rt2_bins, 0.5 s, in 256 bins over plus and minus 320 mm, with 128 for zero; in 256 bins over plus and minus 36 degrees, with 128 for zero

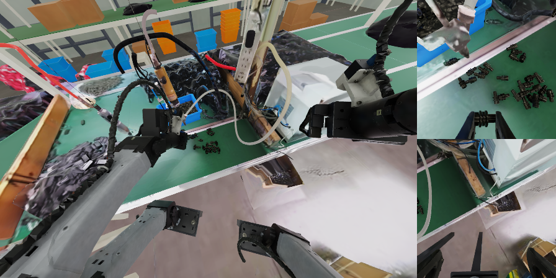R 270 -224 302, 46 -1 -89, 1 -100 2, 93. L 303 199 124, 63 -4 -77, -6 -100 0, 24. Camera 56 1 550, 50 17 -85, 19 -98 -8

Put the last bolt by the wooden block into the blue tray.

0 128 128 128 128 128 128 0 133 176 129 122 122 130 255
